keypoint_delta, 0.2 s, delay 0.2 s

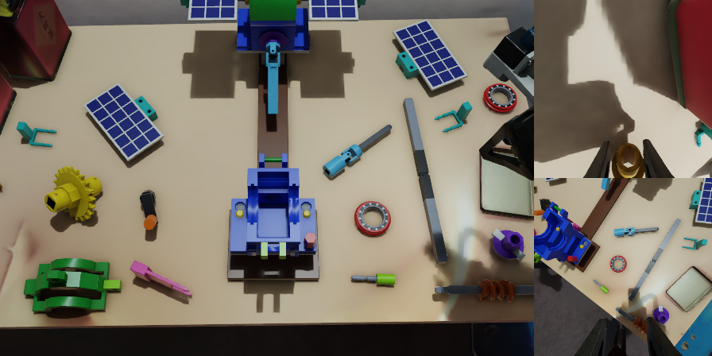R 270 550 292, -38 88 29, 80 16 58, 36. L -529 829 385, 17 97 19, 50 -25 83, 30. Camera 856, -1 91 41, 100 1 0

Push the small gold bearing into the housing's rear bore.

R500500500504500503496499497 L501500500484507475514492525
